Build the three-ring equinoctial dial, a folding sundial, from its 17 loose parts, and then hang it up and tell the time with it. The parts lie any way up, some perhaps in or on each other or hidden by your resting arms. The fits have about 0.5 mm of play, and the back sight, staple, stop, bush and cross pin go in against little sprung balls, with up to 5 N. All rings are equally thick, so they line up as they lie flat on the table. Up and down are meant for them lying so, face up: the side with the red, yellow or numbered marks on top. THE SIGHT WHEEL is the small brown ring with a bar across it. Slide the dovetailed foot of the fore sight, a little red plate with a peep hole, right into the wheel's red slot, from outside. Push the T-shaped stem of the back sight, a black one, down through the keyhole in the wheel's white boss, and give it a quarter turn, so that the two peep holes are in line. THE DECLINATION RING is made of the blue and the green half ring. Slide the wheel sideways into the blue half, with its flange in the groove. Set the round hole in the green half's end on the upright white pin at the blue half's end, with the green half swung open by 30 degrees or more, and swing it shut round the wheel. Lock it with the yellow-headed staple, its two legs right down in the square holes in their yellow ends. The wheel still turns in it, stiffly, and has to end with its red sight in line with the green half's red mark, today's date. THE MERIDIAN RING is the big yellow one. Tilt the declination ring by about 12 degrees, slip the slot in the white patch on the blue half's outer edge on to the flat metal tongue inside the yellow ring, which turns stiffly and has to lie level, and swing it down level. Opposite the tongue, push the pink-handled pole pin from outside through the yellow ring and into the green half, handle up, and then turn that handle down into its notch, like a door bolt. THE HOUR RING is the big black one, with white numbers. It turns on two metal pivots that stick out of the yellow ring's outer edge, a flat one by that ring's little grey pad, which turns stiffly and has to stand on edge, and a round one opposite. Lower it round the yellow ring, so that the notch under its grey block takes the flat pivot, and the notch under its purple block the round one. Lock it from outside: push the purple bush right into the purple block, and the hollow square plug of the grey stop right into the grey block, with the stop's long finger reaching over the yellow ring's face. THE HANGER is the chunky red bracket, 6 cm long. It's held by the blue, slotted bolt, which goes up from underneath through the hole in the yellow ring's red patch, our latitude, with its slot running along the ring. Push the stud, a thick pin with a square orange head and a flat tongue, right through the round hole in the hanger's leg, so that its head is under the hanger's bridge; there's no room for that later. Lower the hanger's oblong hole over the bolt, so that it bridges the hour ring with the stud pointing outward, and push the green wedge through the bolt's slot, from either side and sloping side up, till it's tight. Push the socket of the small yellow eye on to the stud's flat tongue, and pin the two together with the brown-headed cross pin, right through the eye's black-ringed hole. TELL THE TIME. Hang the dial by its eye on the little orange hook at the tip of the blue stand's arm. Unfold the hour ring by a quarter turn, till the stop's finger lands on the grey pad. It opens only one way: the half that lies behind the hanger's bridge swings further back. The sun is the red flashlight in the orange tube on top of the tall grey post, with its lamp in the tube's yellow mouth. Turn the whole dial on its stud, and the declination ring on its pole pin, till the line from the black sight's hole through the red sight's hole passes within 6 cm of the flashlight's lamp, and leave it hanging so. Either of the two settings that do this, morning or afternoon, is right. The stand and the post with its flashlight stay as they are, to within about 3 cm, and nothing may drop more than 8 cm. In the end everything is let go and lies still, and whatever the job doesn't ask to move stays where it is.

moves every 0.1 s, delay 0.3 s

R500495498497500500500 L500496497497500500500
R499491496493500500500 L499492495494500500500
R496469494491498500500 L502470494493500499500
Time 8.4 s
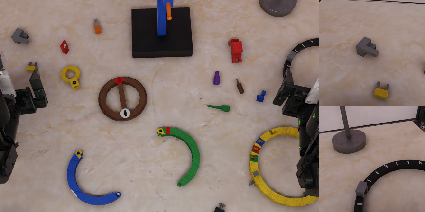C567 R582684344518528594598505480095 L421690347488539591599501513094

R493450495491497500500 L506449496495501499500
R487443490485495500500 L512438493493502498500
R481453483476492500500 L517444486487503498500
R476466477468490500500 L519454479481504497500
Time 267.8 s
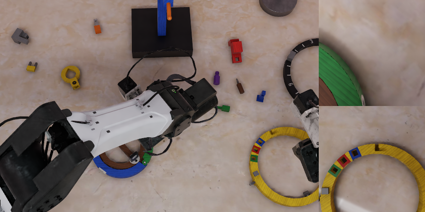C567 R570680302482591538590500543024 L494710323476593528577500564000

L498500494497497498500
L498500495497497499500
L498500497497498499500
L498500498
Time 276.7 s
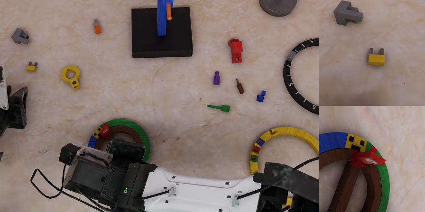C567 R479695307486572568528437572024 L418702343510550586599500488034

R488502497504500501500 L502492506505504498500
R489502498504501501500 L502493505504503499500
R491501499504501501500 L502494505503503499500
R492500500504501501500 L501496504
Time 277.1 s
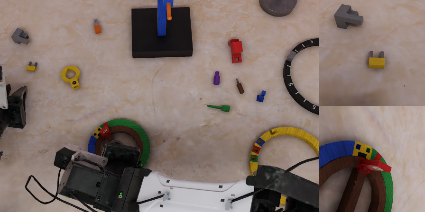C567 R477695306485571569527436572024 L418702344511549587599500487034

R495499502504502501500 L500497503
R496499502503502501500 L500498502
R496500502503502501500 L499499502
R496500502503502501500 L499500501
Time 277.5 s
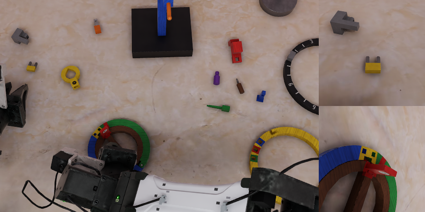C567 R475695305484570569527435572024 L419701344514546588599499485034

R496500501503501501500
R497500501
hold
hold
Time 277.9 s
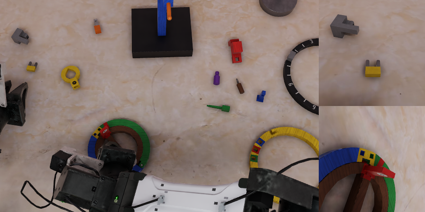C567 R475695305484569571527434570024 L419700345515545588599499484034

hold
hold
hold
L502505507
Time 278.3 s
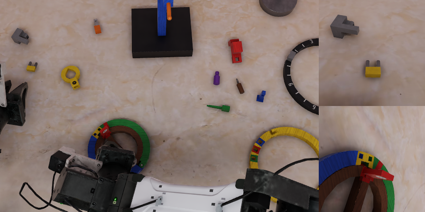C567 R474695306484568572528433569024 L419700345515545588599499484034

L503508514
L504510522
L505509525
L506506524
L505505522
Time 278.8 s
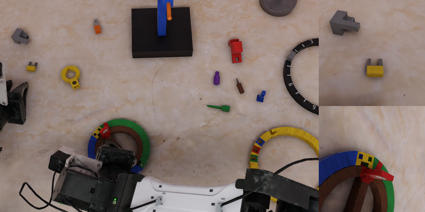C567 R474695306484567572528433569024 L419703347514547587599499484034

L503501514
L502500512
L503501510
L504502511
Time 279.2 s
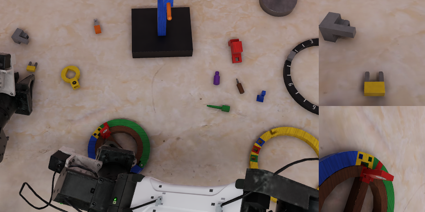C567 R474695306484567572528433569024 L420706354515547587599500483034

L504502511
L504500507
L503500507
L504501507
